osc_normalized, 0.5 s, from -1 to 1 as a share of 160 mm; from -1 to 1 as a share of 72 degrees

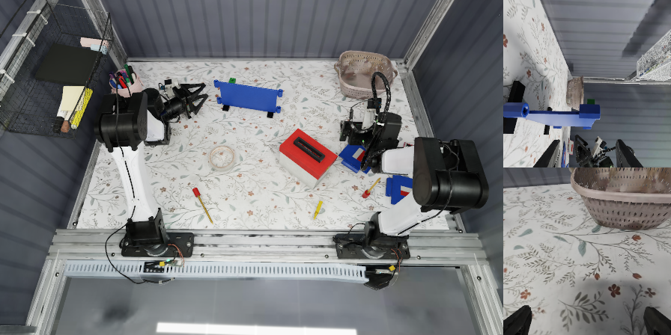R 385 -304 66, 87 9 -48, 5 -99 -9, 91. L 488 203 107, 62 -78 -1, 2 0 100, 44. Camera -196 23 840, 47 2 -88, 1 -100 -1

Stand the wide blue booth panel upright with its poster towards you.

[0.000, 0.000, 0.000, 0.000, 0.000, 0.000, -1.00, 0.113, -0.122, 0.007, 0.000, -0.007, -0.001, 0.04]
